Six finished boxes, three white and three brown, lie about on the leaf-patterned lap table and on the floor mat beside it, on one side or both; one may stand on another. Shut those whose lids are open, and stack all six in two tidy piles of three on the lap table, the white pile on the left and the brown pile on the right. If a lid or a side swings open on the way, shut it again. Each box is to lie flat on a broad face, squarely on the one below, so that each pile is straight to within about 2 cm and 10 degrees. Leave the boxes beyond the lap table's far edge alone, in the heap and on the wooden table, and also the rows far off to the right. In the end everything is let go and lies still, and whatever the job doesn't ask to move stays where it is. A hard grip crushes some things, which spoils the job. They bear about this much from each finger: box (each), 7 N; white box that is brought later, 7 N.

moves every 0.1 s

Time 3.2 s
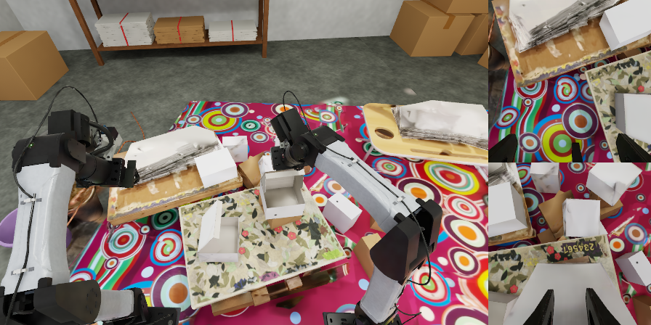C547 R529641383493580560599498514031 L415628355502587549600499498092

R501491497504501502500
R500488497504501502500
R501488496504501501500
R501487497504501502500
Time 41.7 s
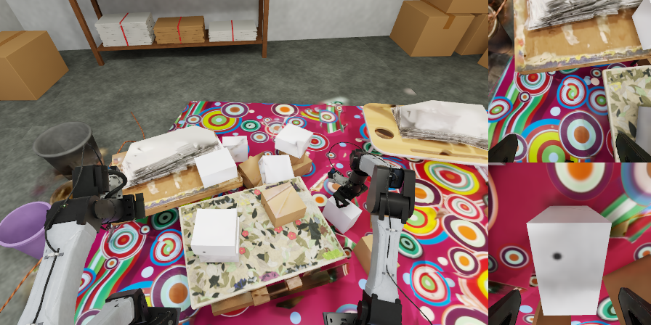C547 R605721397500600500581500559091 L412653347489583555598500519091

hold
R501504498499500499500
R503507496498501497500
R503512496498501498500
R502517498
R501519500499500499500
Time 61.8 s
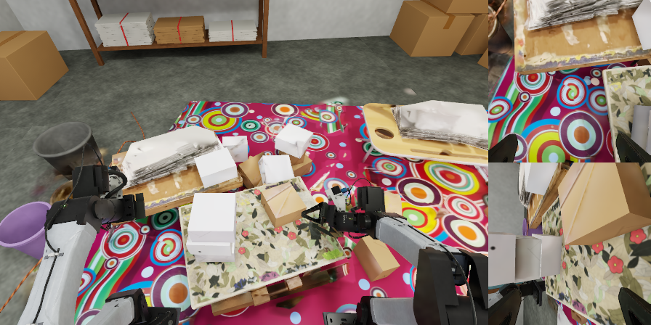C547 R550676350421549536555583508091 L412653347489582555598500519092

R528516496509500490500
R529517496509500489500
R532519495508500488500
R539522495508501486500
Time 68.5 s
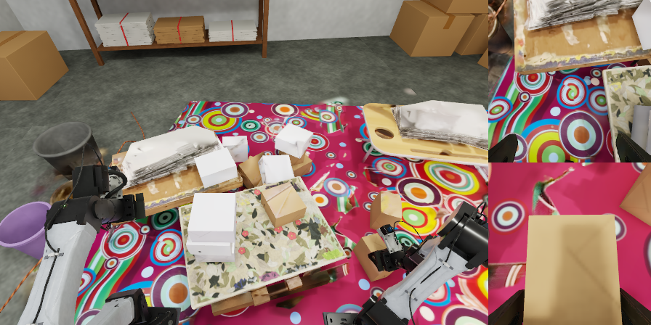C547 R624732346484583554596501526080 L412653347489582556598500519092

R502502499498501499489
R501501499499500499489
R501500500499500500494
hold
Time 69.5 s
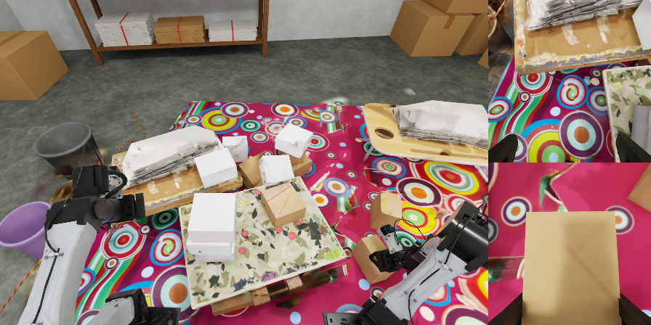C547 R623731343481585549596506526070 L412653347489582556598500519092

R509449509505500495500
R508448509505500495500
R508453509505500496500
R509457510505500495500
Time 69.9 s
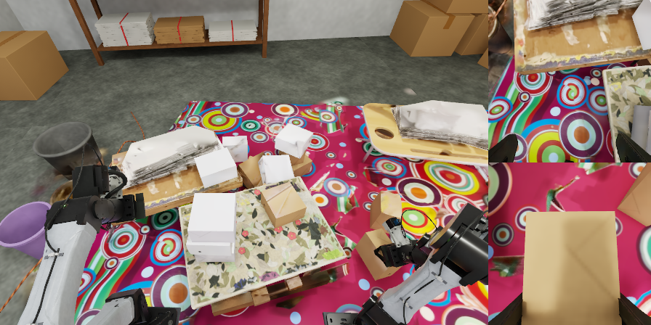C547 R623716343482585549597506526070 L412653347489582556598500519092

R509469511505500495500
R509478510505500496500
R507485508504500497500
R506487507504500497500
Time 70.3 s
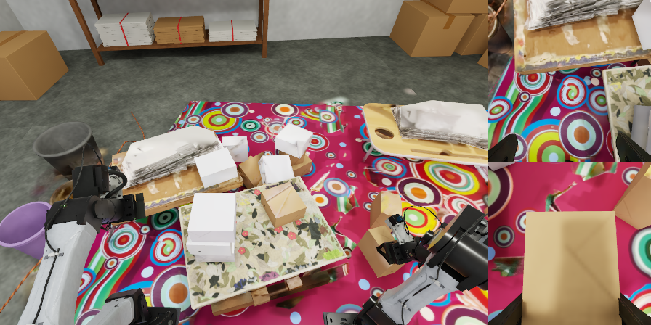C547 R624713344483585550597504526070 L412653347489582556598500519092

R506487508504500497500
R506487508504499497500
R506488507504500498500
R504491505503500499500
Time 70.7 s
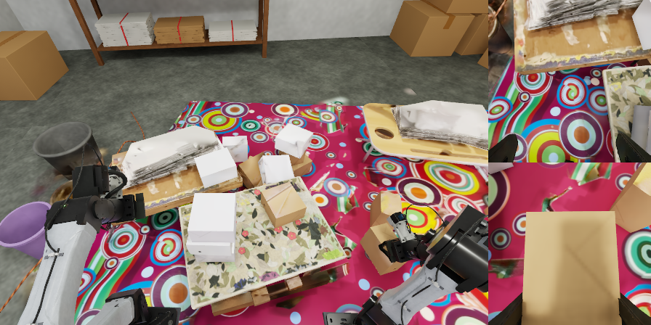C547 R625711345485584552597501526070 L412653347489582556598500519092

R500495503
R498498502
R498499502
R499499501
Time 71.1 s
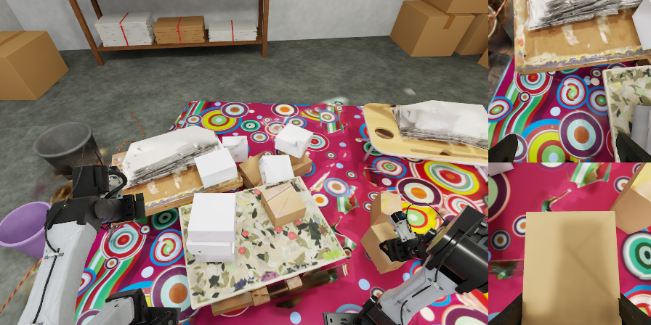C547 R625710345485584553597501526070 L412653347489582556598500519092

hold
hold
hold
hold
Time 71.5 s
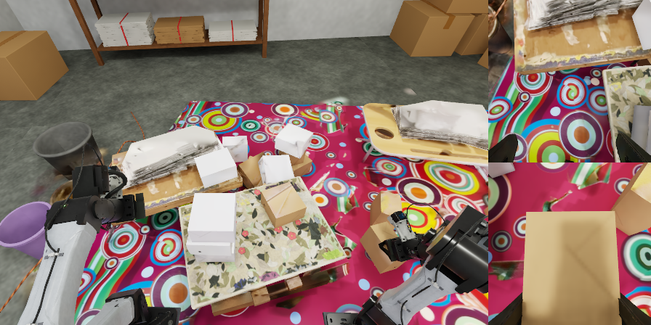C547 R625710346485583553597501526070 L412653347489582556598500519092

hold
R495491505500500504500
R490483511499500508500
R484471520500500512500
R478463527501499516500
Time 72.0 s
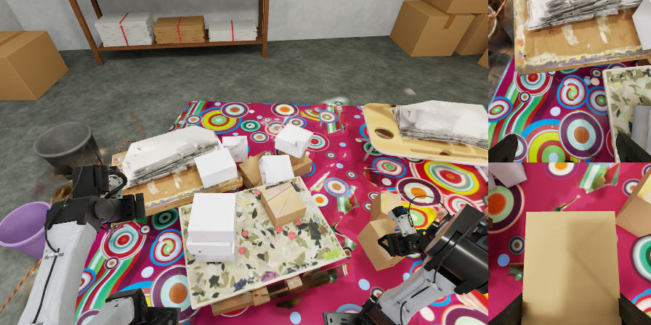C547 R622706347478583551596510525070 L412653347489582556598500519092

R471459530500500519500
R467458532500501521500
R462457532499501522500
R459456530498502523500
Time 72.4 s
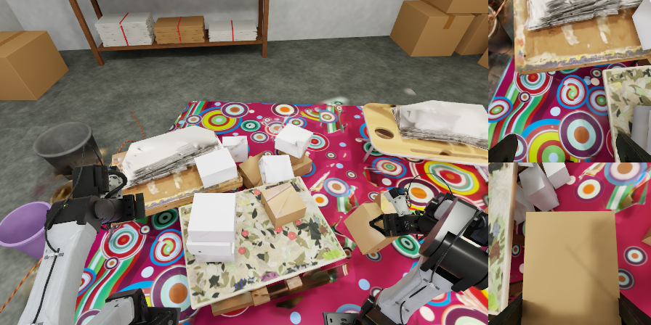C547 R611690357457577548590534525070 L412653347489582556598500519092

R457456529497502524500
R455455528496502524500
R452456527495502524500
R450457526494502525500
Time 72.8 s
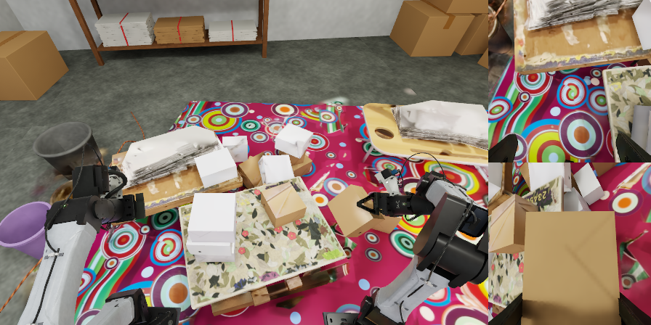C547 R596676365440567544580556523070 L412653347489582556598500519092

R449460524493502526500
R448462523492502526500
R452469520492501525500
R455474518491500524500
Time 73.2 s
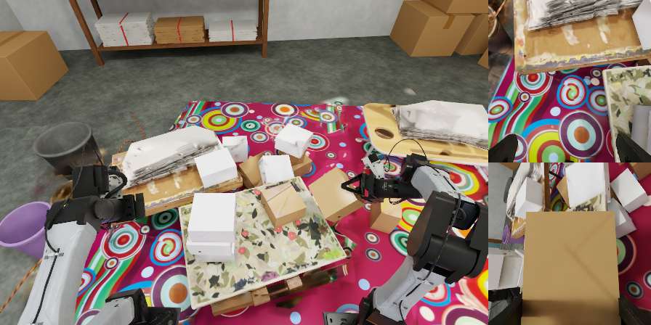C547 R582665372428556541567572520070 L412653347489582556598500519092

R463481514491500521500
R463486515490499521500
R462490517490498521500
R468494516491497518500
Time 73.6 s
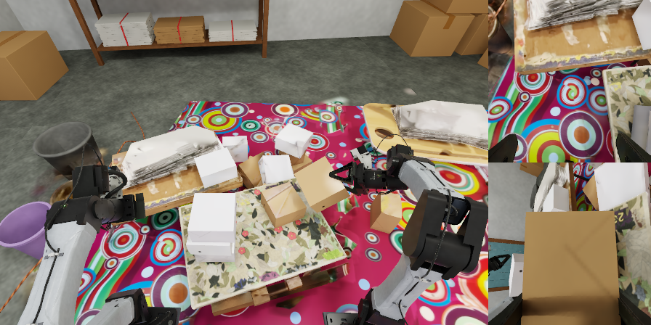C547 R568656377417541536549585516070 L412653347489582556598500519092

R466498515489496520500
R464500517488495522500
R471503512489495517500
R472510510487494518500
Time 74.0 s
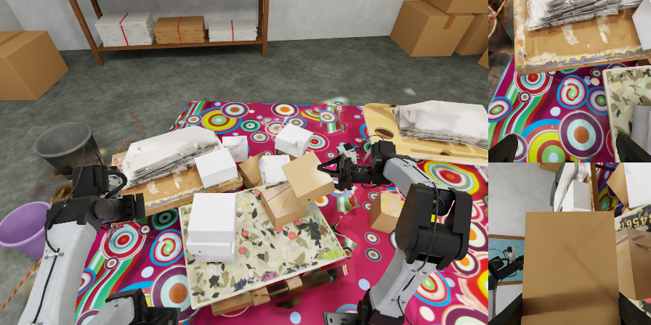C547 R559654381409529530533593513070 L412653347489582556598500519092

R473514513489493518500
R478515510490494514500
R481523503488495512500
R488525503492496509500
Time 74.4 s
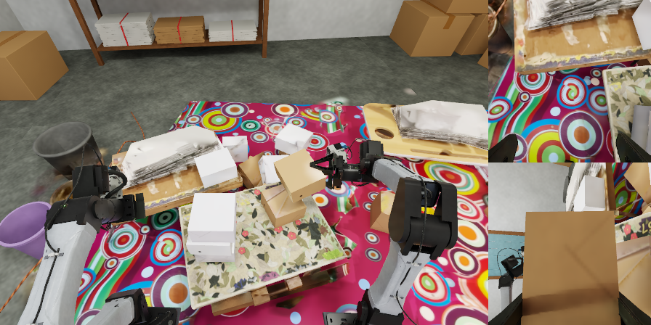C547 R553656385405519525522597511070 L412653347489582556598500519092

R488531500491496508500
R489536497489496507500
R491534496490497505500
R493530495493498503500
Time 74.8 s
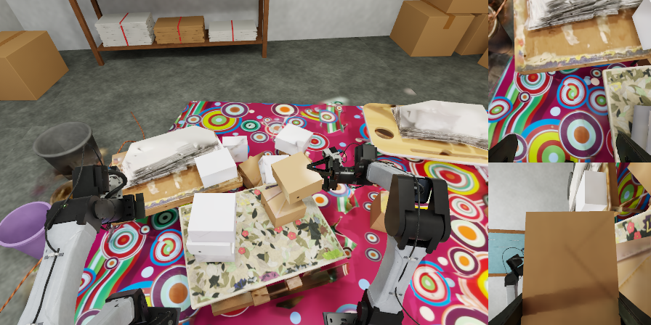C547 R551660386403514522516598508070 L412653347489582556598500519092

R494528495494498502500
R494528495494498502500
R494529495494498502500
R495529495495498502500
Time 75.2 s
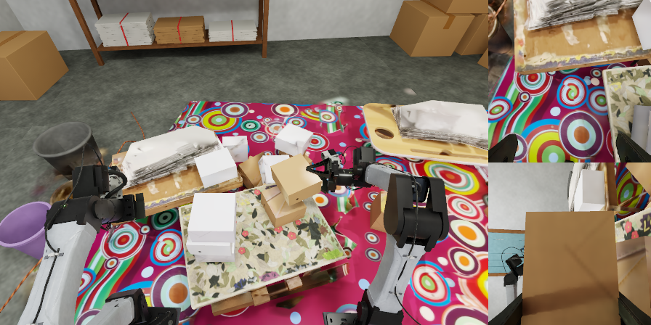C547 R551663386403513521515599507070 L412653347489582556598500519092

R495528495495499501500
R495525495495499501500
R495522495494499501500
R495521495494499501500
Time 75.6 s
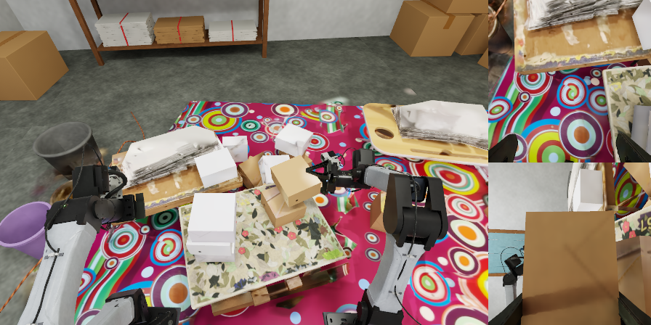C547 R551665386403513521515599507070 L412653347489582556598500519092

R495520495495498501500
R495520495495498501500
R495520496496498501500
R496515497
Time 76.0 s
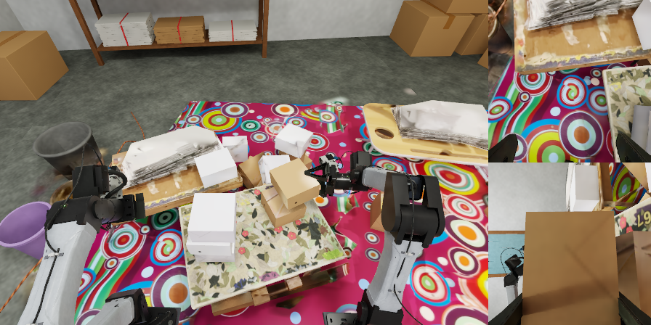C547 R550668385403513520514599503070 L412653347489582556598500519092

R498508497
R499504498
R500502499
R500502499
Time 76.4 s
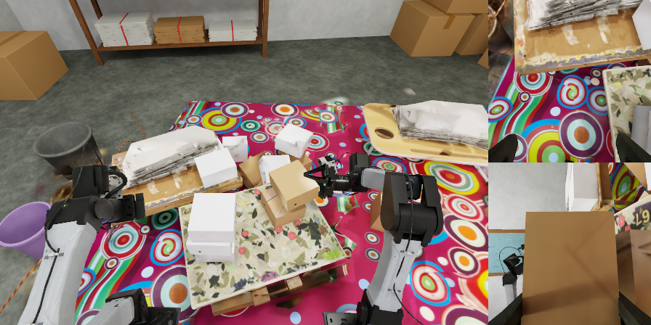C547 R550669385403513519514599504070 L412653347489582556598500519092

hold
hold
hold
hold
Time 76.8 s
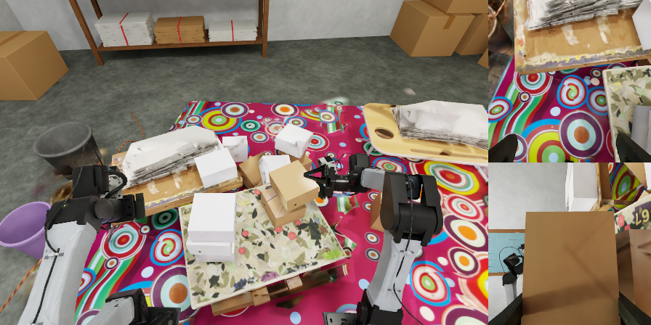C547 R550670385403513519514599504070 L412653347489582556598500519092

R499504499
R498508498500501500500
R498510498
R497510497496501500500
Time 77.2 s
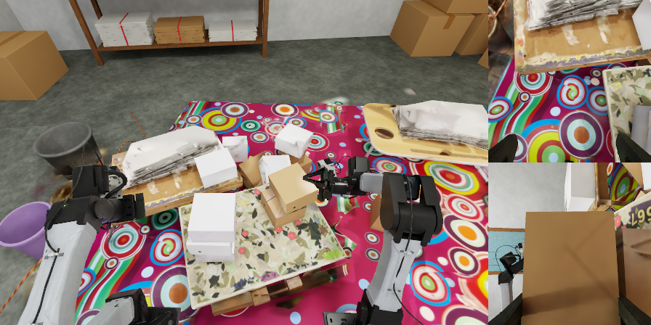C547 R549673384403513520514599506070 L412653347489582556598500519092

R498506499496501500500
R499506500
R500504501498501500522
R501503502498501500522
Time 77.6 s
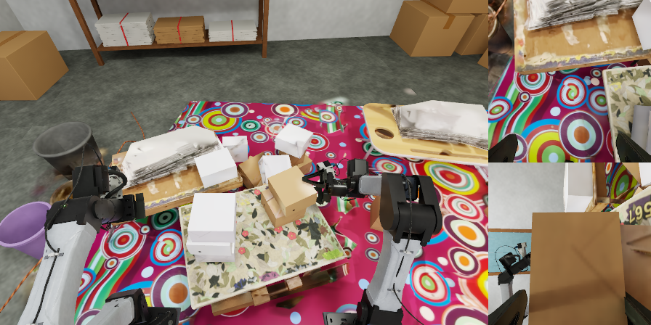C547 R549674383403512520514599505080 L412653347489582556598500519092

R501501502498501499512
R500500502
R501500502
R501500503
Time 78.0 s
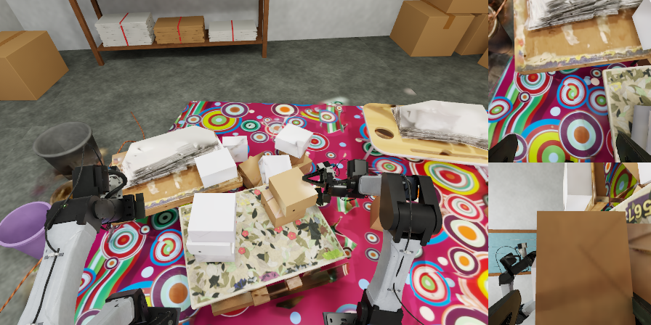C547 R549675383403512520513599504091 L412653347489582556598500519092

R501504503
R501508503
R503511503
R504513503
R510509505
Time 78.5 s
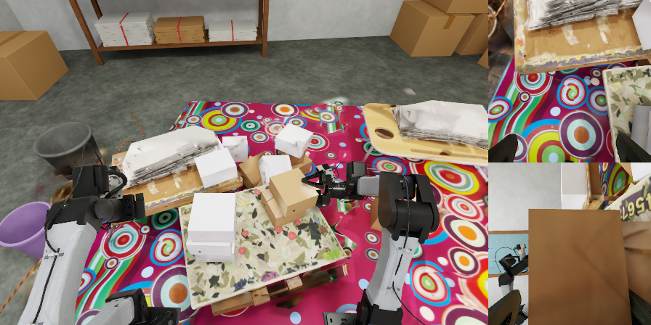C547 R549678382403513519513599499091 L412653347489582556598500519092

R515504508
R518497513508501498500
R522493516513501498500
R520485516513501498500
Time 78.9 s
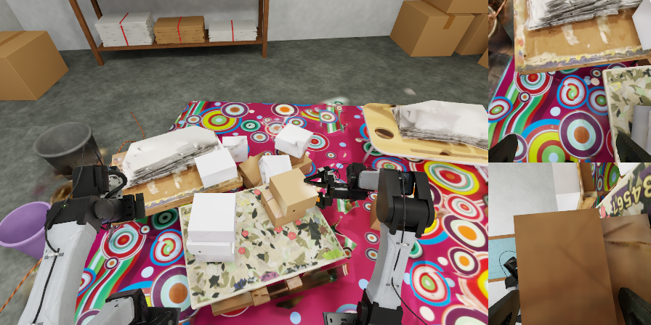C547 R552679383403514517513599492091 L412653347489582556598500519092

R516478516514501498500
R510471513513501498500
R506467510510501499500
R501470505508501499500
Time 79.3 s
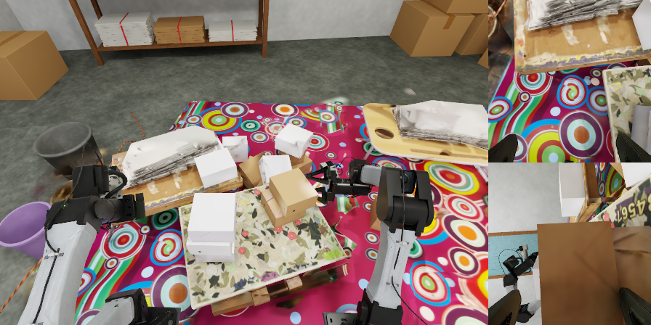C547 R553676386403514518514599498091 L412653347489582556598500519092

R496469502507501499500
R490471498506501500500
R487477493
R487483491495500501500
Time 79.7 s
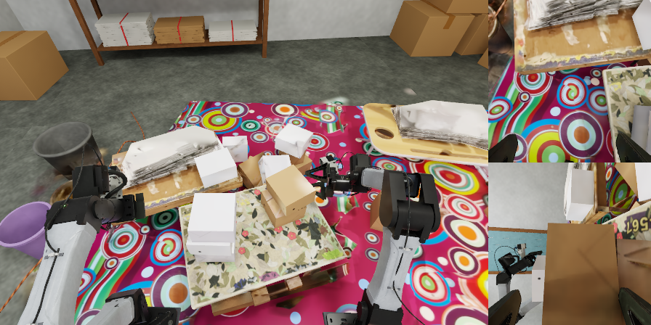C547 R551672387403513520515599507091 L412653347489582556598500519092

R489486492493501501500
R492486495497501500500
R492485494
R492485495
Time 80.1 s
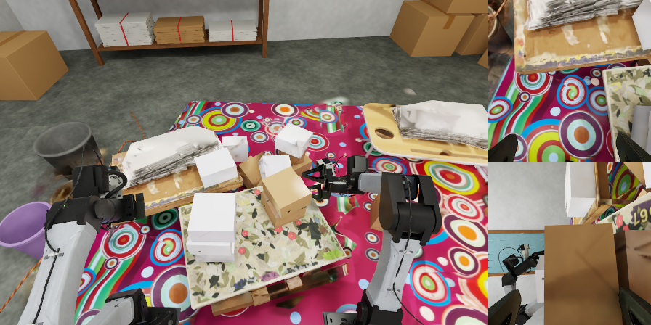C547 R548672385403512519513599503091 L412653347489582556598500519092

R492486496
R492486496
R493487497
R496487498
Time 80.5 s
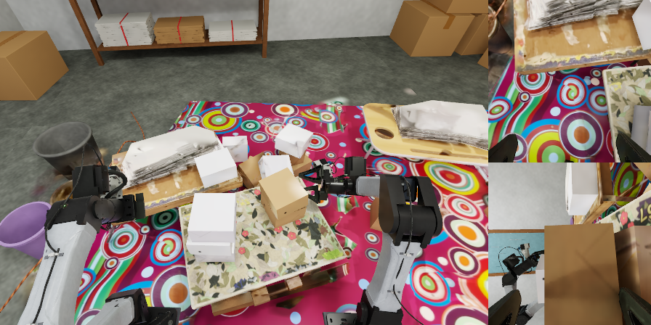C547 R545672384402512519513599501091 L412653347489582556598500519092

R499487500
R500487500502502498500
R500487501504502498500
R500487500504502498500
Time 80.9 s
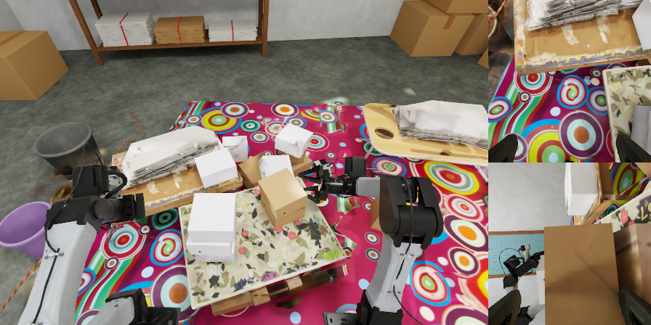C547 R545671383403513519513599501091 L412653347489582556598500519092

R500488501503501499500
R500494500
hold
hold
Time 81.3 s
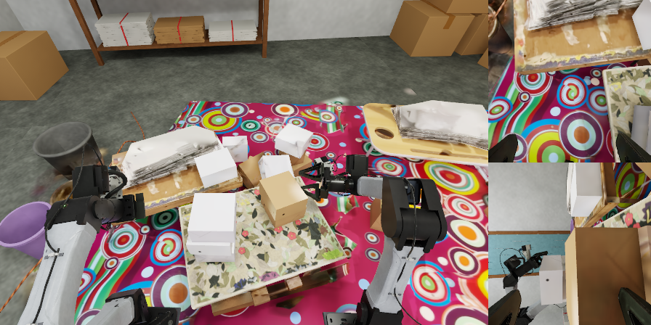C547 R545668383403513520514599502091 L412653347489582556598500519092

hold
R504498502
R508496503
R515491508503501498500
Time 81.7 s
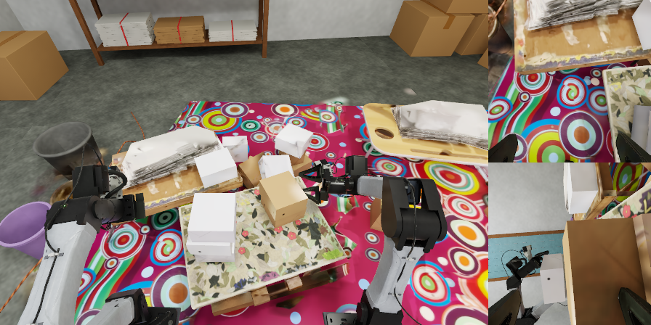C547 R545669382403514519513599495091 L412653347489582556598500519092

R521486515508501497500
R531490520512504493500
R538498523514506489500
R544511523512508483500
